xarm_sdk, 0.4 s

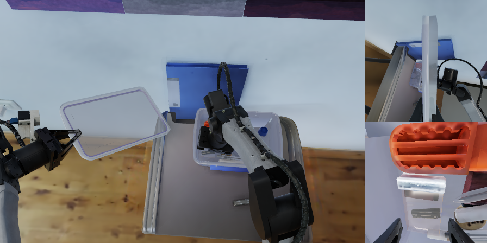R 386 -92 39, 8 15 -99, -12 -98 -16, 57. L 336 251 254, 66 -63 -42, 19 -39 90, 9. Camera 52 -23 919, 43 2 -90, 1 -100 -2
right.set_servo_cartesian([386.0, -92.1, 39.5, -170.7, -3.2, -7.3])
right.set_gripper_position(520)
left.set_servo_cartesian([336.4, 250.5, 254.3, 114.9, -7.9, 42.6])
left.set_gripper_position(82)

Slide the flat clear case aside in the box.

right.set_servo_cartesian([379.6, -92.9, 30.2, -171.6, -2.2, -6.8])
right.set_gripper_position(528)
left.set_servo_cartesian([336.3, 250.4, 254.1, 114.9, -7.9, 42.6])
left.set_gripper_position(0)
